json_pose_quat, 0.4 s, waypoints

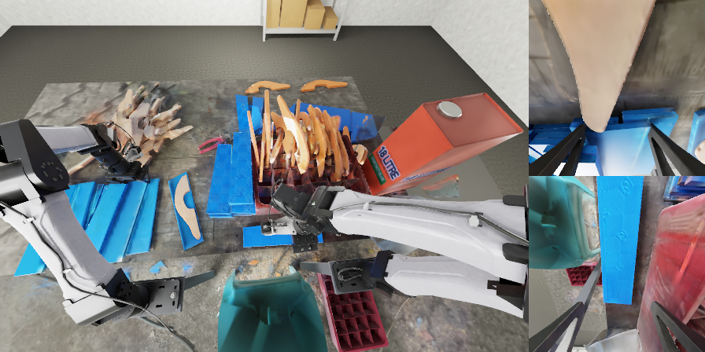R 140 -127 124, 0 0 -100, 100 2 0, 91. L 393 467 29, -11 1 -99, -6 -100 -1, 83. Camera 66 5 690, 43 -7 -90, -9 -100 4
{"right": {"position": [0.140, -0.127, 0.124], "rotation": [0.000, -0.702, -0.713, 0.002], "gripper": 0.091}, "left": {"position": [0.393, 0.467, 0.029], "rotation": [0.005, -0.998, 0.030, 0.053], "gripper": 0.083}}

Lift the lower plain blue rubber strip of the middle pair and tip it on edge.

{"right": {"position": [0.140, -0.126, 0.154], "rotation": [0.013, -0.718, -0.696, -0.004], "gripper": 0.092}, "left": {"position": [0.391, 0.458, 0.034], "rotation": [-0.016, -0.998, 0.032, 0.042], "gripper": 0.056}}
